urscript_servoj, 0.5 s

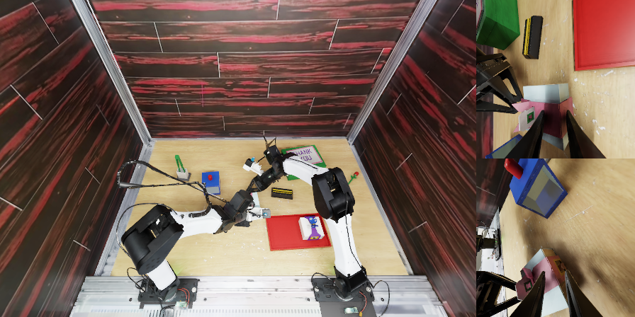R joints 24 131 99 -45 -47 -18, 381 7 52, -16 73 -66, 69 -40 -60, 31. L joints -49 95 45 2 -6 50, 284 11 49, 51 -43 -74, -83 -2 -56, 34. Camera -123 50 883, 64 1 -77, 0 -100 -1
servoj([0.4270, 2.2822, 1.7291, -0.7802, -0.8197, -0.3198]) # right
rq_move(171) # right
servoj([-0.8552, 1.6595, 0.7908, 0.0282, -0.1063, 0.8812]) # left
rq_move(162) # left

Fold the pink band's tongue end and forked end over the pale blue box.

servoj([0.4149, 2.2455, 1.7138, -0.7361, -0.7824, -0.3163]) # right
rq_move(172) # right
servoj([-0.8591, 1.6658, 0.7910, 0.0171, -0.1117, 0.8791]) # left
rq_move(164) # left
